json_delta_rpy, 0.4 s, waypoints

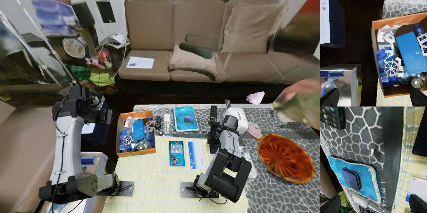R 307 -331 101, 53 12 -84, -84 11 -52, 87. L 274 274 308, 46 1 -89, -1 -100 -1, 92. Camera -89 -45 838, 64 4 -77, 2 -100 -3

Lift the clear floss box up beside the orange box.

{"right": {"position": {"x": 152.4, "y": 67.7, "z": -7.1}, "rotation": {"roll": 7.0, "pitch": 22.7, "yaw": 5.2}}, "left": {"rotation": {"roll": 0.0, "pitch": -0.1, "yaw": 0.0}}}
